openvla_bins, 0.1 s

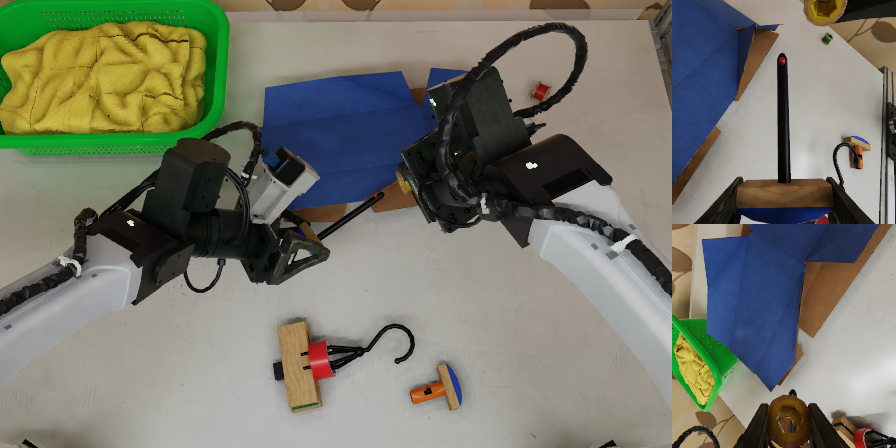R 94 -54 732, -31 -7 95, 49 84 22, 28. L -32 21 764, 82 8 56, 43 57 -71, 57. Camera 834, -1 -40 -92

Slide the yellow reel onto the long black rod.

127 128 128 128 128 128 0 126 128 127 127 129 128 44
